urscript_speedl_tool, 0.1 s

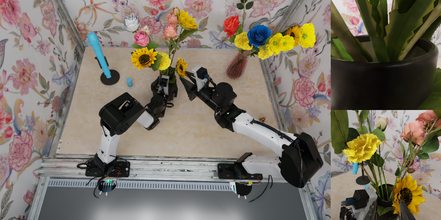R 85 615 475, -68 -2 73, 73 -8 68, 30. L 15 763 566, 22 -7 97, 98 1 -22, 83. Camera 907, 1 89 46, 100 -1 0

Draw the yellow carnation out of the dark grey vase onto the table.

speedl(in_tool([0.013, -0.043, 0.130, 0.34, 0.04, -0.42]), a=5) # right
rq_move(175) # right
speedl(in_tool([0.000, 0.000, 0.000, 0.00, 0.00, 0.00]), a=5) # left
rq_move(141) # left
